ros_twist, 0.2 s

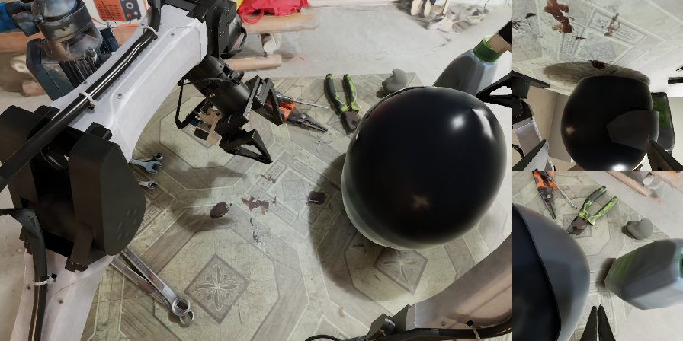R 356 -507 215, 54 22 -81, 56 -82 15, 0. L 353 -123 150, -34 -65 -68, 91 -41 -6, 88. Camera 57 -2 552, 50 -18 -85, -18 -98 10

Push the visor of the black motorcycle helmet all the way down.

right_twist: {linear: {x: -0.026, y: -0.042, z: 0.186}, angular: {x: -0.26, y: -0.36, z: -0.20}}
right_gripper: {position: 0.042}
left_twist: {linear: {x: 0.000, y: 0.000, z: 0.000}, angular: {x: 0.00, y: 0.00, z: 0.00}}
left_gripper: {position: 0.088}
